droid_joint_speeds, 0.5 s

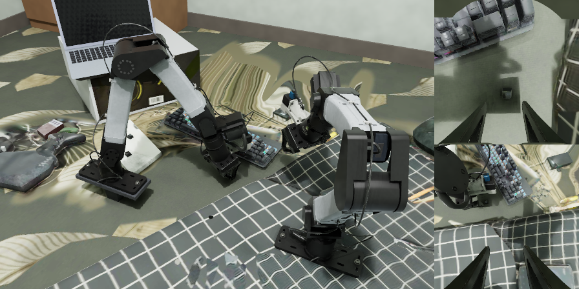R joints 23 56 44 -49 -15 -25, 203 -166 207, 33 42 -84, 79 -62 0, 55. L joints -57 106 47 -14 -9 -26, 207 29 31, 28 -15 -95, -50 -87 -1, 58. Camera -584 -310 822, 71 33 -62, 42 -91 0

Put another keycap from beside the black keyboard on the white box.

[0.00, 0.00, 0.00, 0.00, 0.00, 0.00, 0.39, 0.00, 0.13, 0.01, 0.11, 0.00, 0.00, 0.36]
